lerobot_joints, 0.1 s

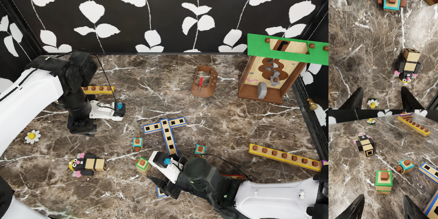R joints 60 90 23 41 -3 -1, 185 35 79, 40 80 -45, 89 -46 -2, 57. L joints -14 97 83 -75 -1 70, 299 231 142, 1 0 -100, -99 -10 -1, 56. Camera 1 5 712, 53 1 -85, 0 -100 -1
{"right_j1.pos": 60.4, "right_j2.pos": 90.1, "right_j3.pos": 22.8, "right_j4.pos": 40.7, "right_j5.pos": -2.5, "right_j6.pos": -0.9, "right_grip.pos": 62, "left_j1.pos": -13.7, "left_j2.pos": 97.4, "left_j3.pos": 82.8, "left_j4.pos": -74.6, "left_j5.pos": -0.7, "left_j6.pos": 70.4, "left_grip.pos": 61}

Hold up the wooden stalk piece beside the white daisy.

{"right_j1.pos": 60.5, "right_j2.pos": 90.1, "right_j3.pos": 24.4, "right_j4.pos": 43.0, "right_j5.pos": -1.7, "right_j6.pos": -1.3, "right_grip.pos": 62, "left_j1.pos": -13.5, "left_j2.pos": 97.4, "left_j3.pos": 83.2, "left_j4.pos": -74.9, "left_j5.pos": -1.0, "left_j6.pos": 70.3, "left_grip.pos": 62}
